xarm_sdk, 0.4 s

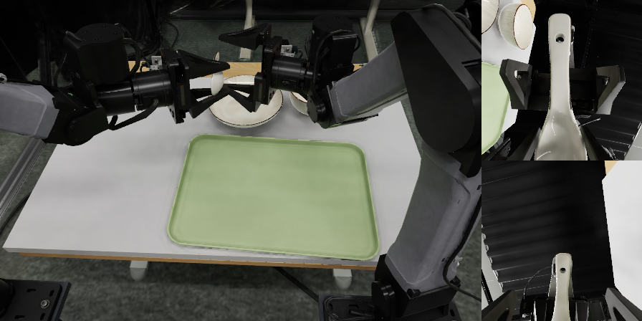R 371 -44 203, 29 96 -2, -17 3 -98, 91. L 311 -39 214, 41 -90 -13, 22 -4 97, 41. Camera -142 -105 562, 63 5 -78, 5 -100 -3
right.set_servo_cartesian([371.4, -44.0, 202.7, -91.0, 9.9, -16.8])
right.set_gripper_position(839)
left.set_servo_cartesian([311.3, -39.2, 214.4, 97.6, 10.6, 26.1])
left.set_gripper_position(380)

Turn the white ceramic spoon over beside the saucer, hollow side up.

right.set_servo_cartesian([387.8, -107.6, 210.7, -95.9, 4.4, -24.4])
right.set_gripper_position(849)
left.set_servo_cartesian([317.2, -7.6, 213.6, 101.1, 8.6, 28.2])
left.set_gripper_position(0)
